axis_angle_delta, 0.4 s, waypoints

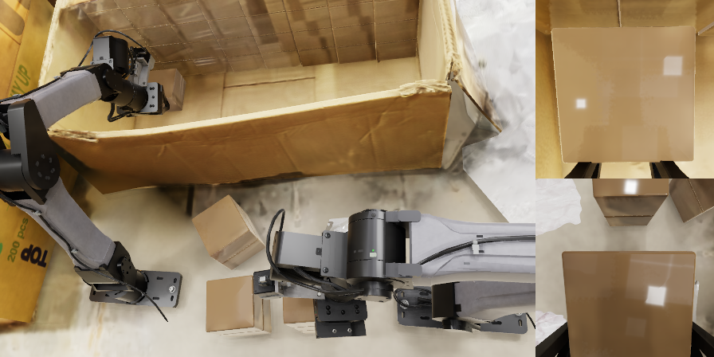R -9 -106 168, -4 33 -94, 99 14 0, 92. L 422 336 47, 36 0 -93, 1 -100 0, 43. Camera -115 -204 853, 38 27 -88, 10 -96 -25

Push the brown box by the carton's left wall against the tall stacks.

right position: 0.0 -0.2 -0.2; rotation: -0.84 -0.32 -0.43 0.2
left position: 2.0 0.0 0.0; rotation: -0.14 -0.99 0.00 2.6; gripper: 4.2
